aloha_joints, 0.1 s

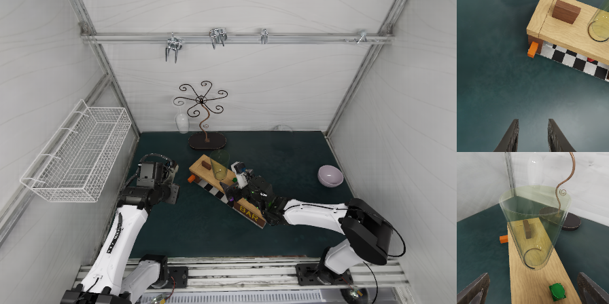R joints 53 90 46 27 14 4, 317 36 188, 76 58 -29, 61 -79 1, 94. L joints -5 58 55 -53 6 8, 261 262 192, 55 -16 -82, -27 -96 1, 30. Camera -135 66 887, 64 -2 -76, -2 -100 1
[-0.086, 1.005, 0.966, -0.921, 0.103, 0.136, 0.31, 0.930, 1.570, 0.802, 0.465, 0.248, 0.064, 0.99]

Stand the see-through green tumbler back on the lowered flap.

[-0.086, 1.005, 0.966, -0.921, 0.103, 0.136, 0.32, 0.934, 1.528, 0.791, 0.461, 0.254, 0.067, 1.00]
